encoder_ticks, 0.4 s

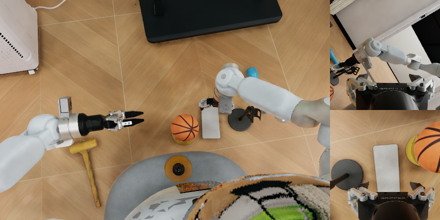R joints -22 58 -51 65 -55 35 -49, 438 -201 104, 0 2 -100, 19 98 2, 100. L joints 31 -26 46 -87 -91 16 65, 342 91 438, 3 -100 -2, -51 -3 86, 100. Camera 75 57 1244, 33 -4 -94, -12 -99 0
1795,2703,1463,2783,1417,2442,1491,100,2399,1749,2572,1060,1015,2234,2784,100

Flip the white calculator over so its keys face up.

1813,2716,1422,2766,1394,2451,1521,100,2426,1752,2540,1033,1001,2247,2768,100
